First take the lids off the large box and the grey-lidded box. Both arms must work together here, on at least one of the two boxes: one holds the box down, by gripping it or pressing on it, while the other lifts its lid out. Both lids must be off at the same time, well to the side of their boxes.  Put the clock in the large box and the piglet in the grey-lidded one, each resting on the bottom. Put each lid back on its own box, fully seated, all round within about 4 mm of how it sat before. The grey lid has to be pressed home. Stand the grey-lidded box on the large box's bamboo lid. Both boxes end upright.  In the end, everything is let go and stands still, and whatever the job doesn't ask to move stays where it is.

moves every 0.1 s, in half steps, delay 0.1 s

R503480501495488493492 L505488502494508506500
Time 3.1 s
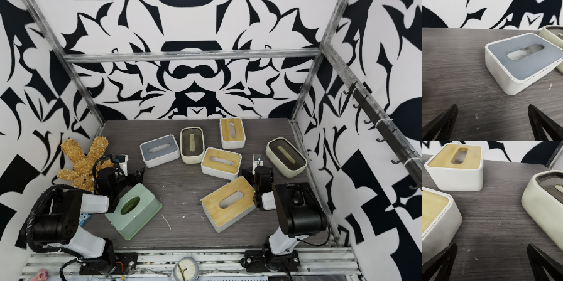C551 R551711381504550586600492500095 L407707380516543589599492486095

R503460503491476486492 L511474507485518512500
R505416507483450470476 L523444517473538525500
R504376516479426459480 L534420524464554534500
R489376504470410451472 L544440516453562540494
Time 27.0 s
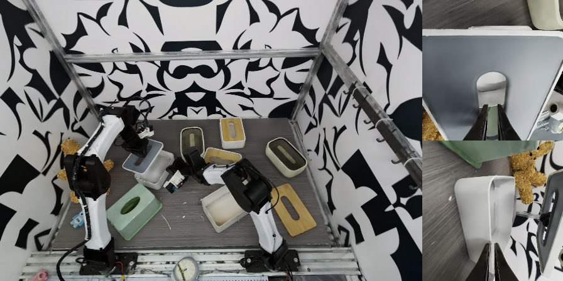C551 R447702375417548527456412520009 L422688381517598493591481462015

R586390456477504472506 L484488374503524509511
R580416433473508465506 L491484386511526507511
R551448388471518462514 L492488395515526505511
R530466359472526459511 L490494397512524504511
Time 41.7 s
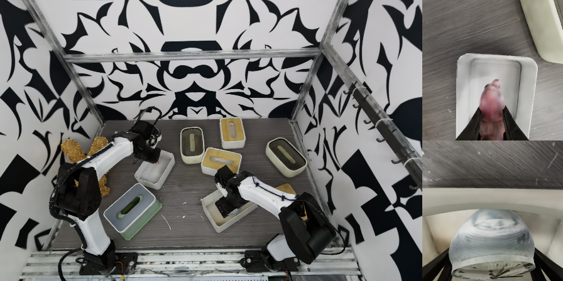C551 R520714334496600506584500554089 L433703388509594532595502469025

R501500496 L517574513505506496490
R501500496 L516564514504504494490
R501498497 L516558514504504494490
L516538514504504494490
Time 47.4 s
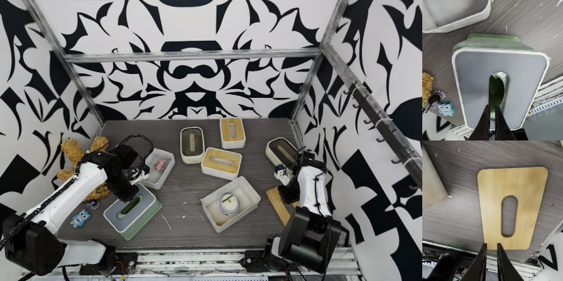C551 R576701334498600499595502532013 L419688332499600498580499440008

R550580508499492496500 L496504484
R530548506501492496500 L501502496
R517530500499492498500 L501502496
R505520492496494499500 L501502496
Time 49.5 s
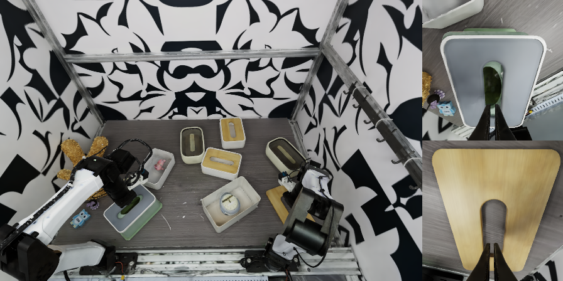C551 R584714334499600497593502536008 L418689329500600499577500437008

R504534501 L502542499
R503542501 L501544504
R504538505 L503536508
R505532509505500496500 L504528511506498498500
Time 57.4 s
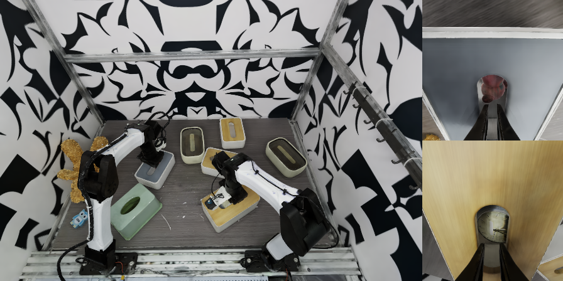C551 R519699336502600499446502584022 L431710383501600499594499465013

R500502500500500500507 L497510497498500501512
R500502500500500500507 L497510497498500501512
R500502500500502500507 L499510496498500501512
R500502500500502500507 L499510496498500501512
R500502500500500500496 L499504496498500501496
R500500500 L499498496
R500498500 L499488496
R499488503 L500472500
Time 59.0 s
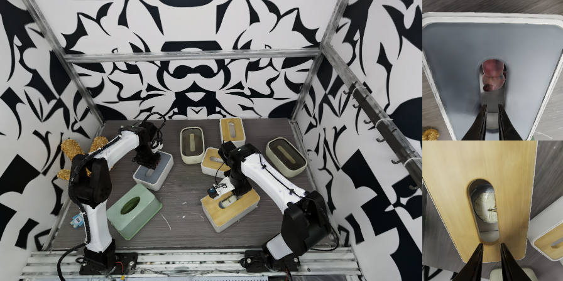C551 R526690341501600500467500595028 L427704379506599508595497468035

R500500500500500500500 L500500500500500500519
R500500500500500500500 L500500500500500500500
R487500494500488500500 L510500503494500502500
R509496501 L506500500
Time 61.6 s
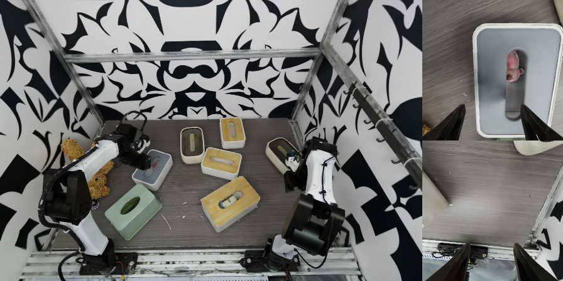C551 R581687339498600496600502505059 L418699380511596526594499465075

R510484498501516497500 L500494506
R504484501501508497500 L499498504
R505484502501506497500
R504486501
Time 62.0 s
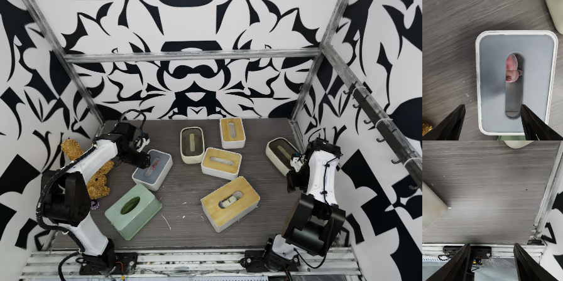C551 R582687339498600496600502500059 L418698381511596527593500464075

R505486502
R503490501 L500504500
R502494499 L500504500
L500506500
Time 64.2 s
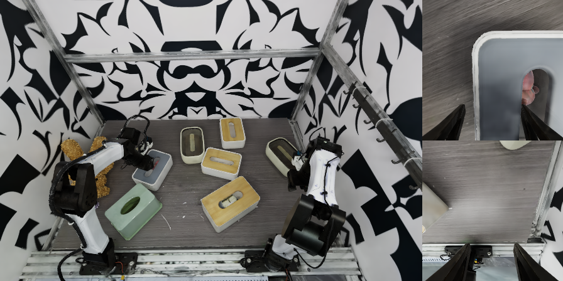C551 R582685339498600497600502497060 L418711385510596527594500465075

L501504496
hold
hold
L505502496500500500463
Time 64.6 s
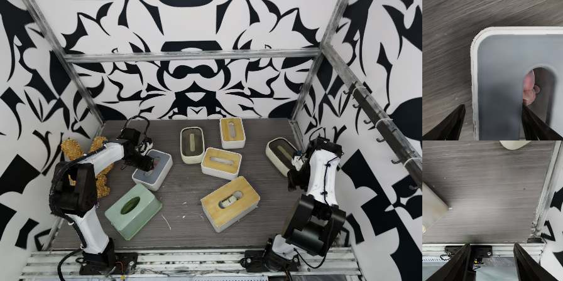C551 R582685339498600497600502497060 L418712385510596527594500465075

L509502495500500500463
L508500497500500500480
L504498499500500500490
L504492499500500500490
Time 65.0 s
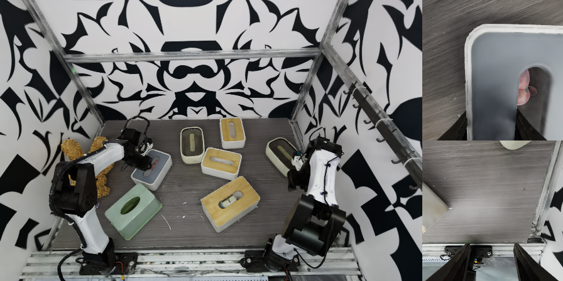C551 R582685339498600497600502497060 L418712385511596526594499466049

L504486499500500500490
L504452499
L504418499
L505366502
L506326506506500500490
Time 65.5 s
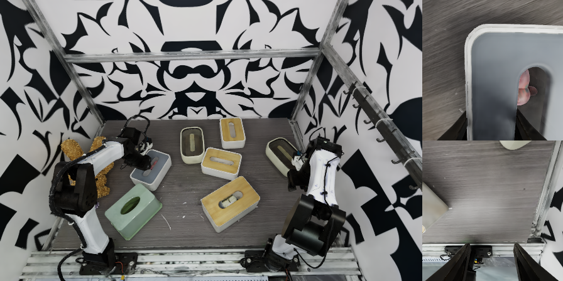C551 R582685339498600497600502497060 L418709384509597523594499466049

L529324504508504497490
L548344491506508498490
L590394478501518497490
L622434473497524499490
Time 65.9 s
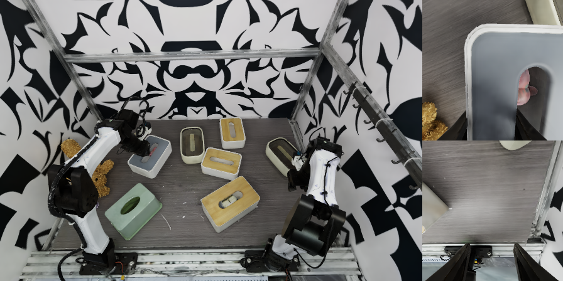C551 R582685339498600497600502497060 L423686388510596527593501464049

L648466468496528499490
L657484471497528499490
L655486465499528498490
L650480463503526497490
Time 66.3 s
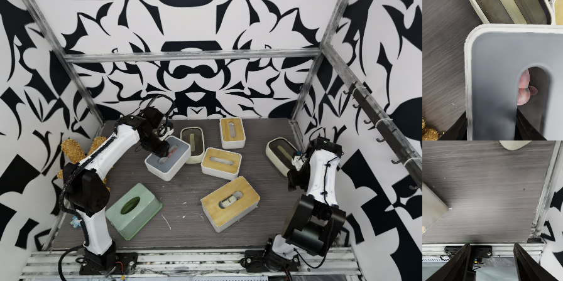C551 R582685339498600497600502497060 L447683383513597522585501447049

L648472457504524494490
L645472449504524494490
L641474438504522494490
L639478431502522495490
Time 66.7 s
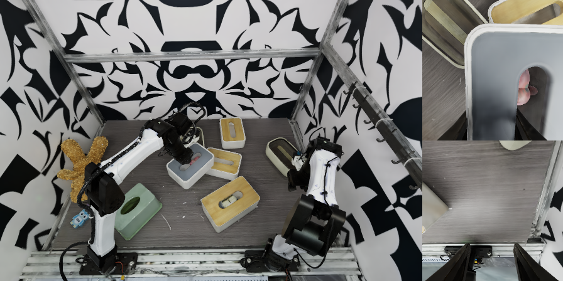C551 R582685339498600497600502497060 L476683373517597519573500432049

L635478419502522495490
L631476414502522495490
L621476405502522495490
L615476401502522495490
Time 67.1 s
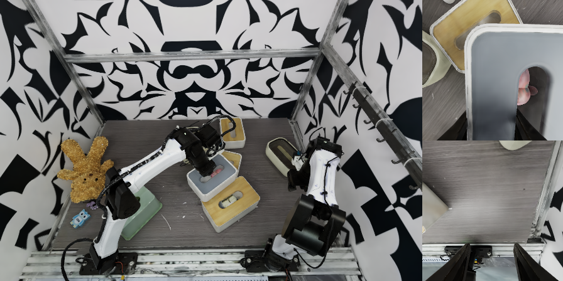C551 R582685339498600497600501497060 L499684358520597516562500421049

L593482411503518497490
L575488424503514497490
L539504456501506497490
L515516484
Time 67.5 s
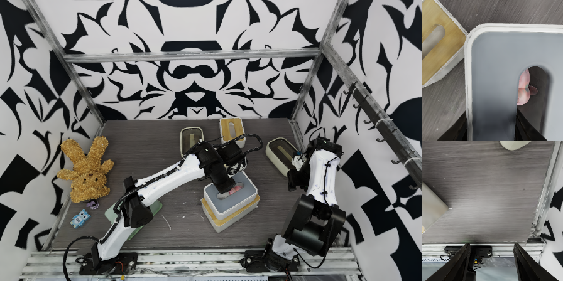C551 R582685339498600497600502497060 L512685343522597513552500415049

L503520508502496495490
L503512514505496492490
L503506514504498494490
L502506512
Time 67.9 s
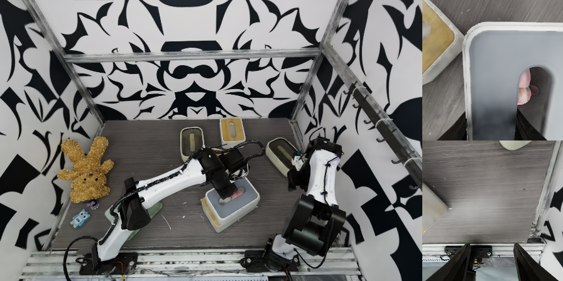C551 R582685339498600497600501497060 L513688341523596513552499415049

L502506512
L502506512
L502506512
L502506512
L502506512
L502506512
L502506512
L502506510
L502506512
L502506510
L502506510
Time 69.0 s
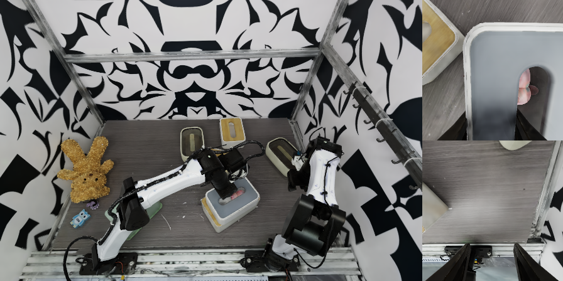C551 R582685339498600497600501497060 L513688341523596513552499415049

L502504506502498499518
L499504498502498499518
L499498498502498499513
L501488496
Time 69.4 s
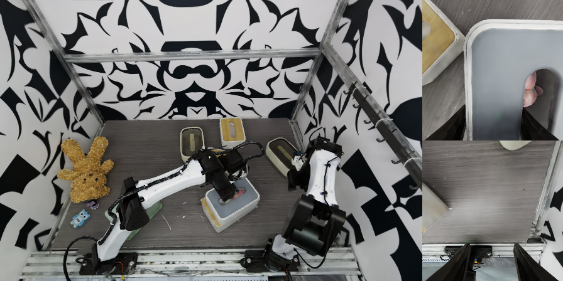C551 R582685339498600497600501497060 L513690341523596514552500415066

L498464494
L493450492
L487434488
L484420485
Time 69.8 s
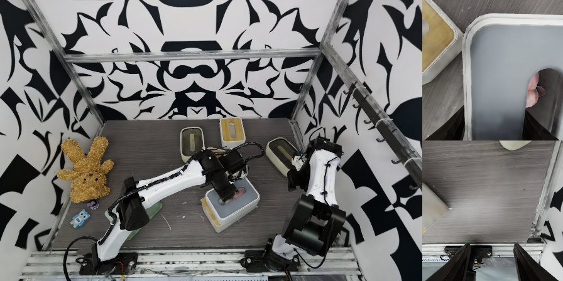C551 R582685339498600497600501497060 L513689341523596514553500415066

L475408479505500490500
L466400476507500485500
L463404475509500484500
L474400480510500480500
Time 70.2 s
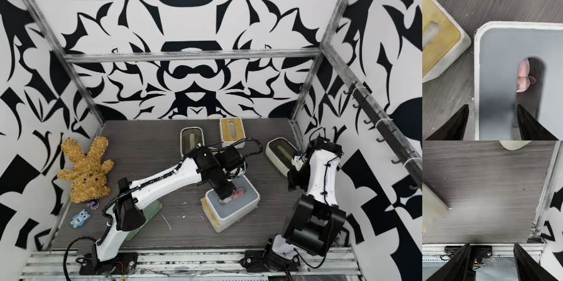C551 R582685339498600497600501497060 L509681340525596515553500415066

L489420487508500482500
L494448489506500487500
L496466489504500492500
L496470489502502495500
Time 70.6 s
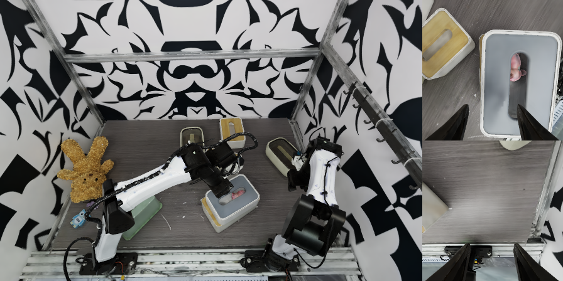C551 R582685339498600497600501497060 L508676339530594518553500415066

L496460489504502492500
L497460491504502492500
L497460491504500492500
L495468493502500495500
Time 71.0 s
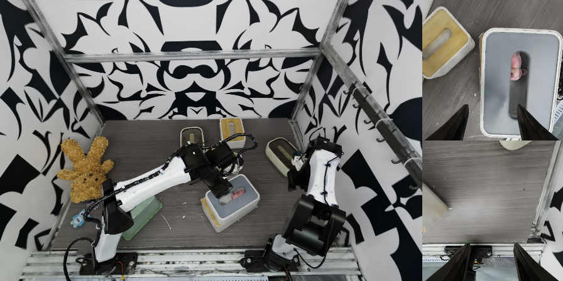C551 R582685339498600497600501497060 L508674339531593519553499415066

L499480496
L499494498
L499504496
L499508496
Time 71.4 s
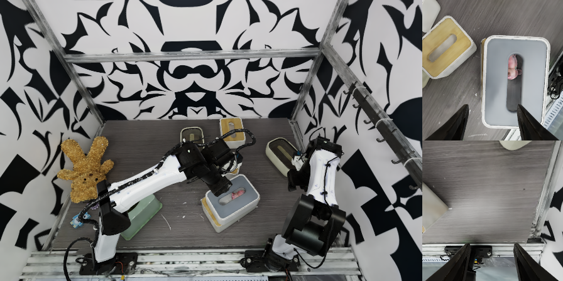C551 R582685339498600497600501497060 L508670339533592520553499415066

L499508498
L500508500
L501508502
L503506501
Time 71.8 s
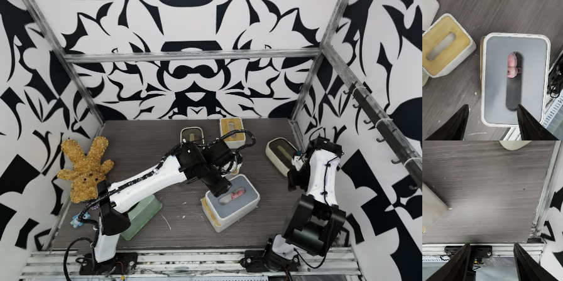C551 R582685339498600497600501497060 L507671339533592520553499415066

L503506501
L503506501
L503506501
L503506501
L503506501
L503506501
L503506501
L503506501
L501504502
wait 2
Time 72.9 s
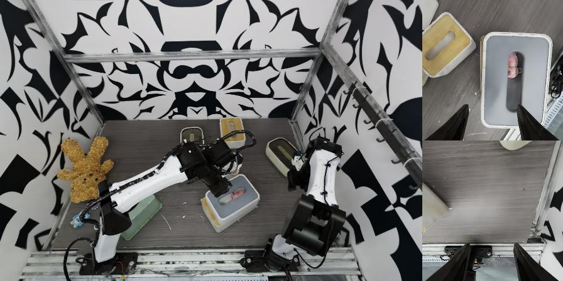C551 R582685339498600497600501497060 L507671339532593519553499415066

hold
hold
hold
hold
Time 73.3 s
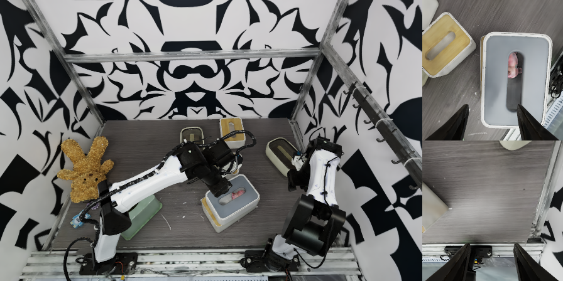C551 R582685339498600497600501497060 L507671339532593519553499415066

done
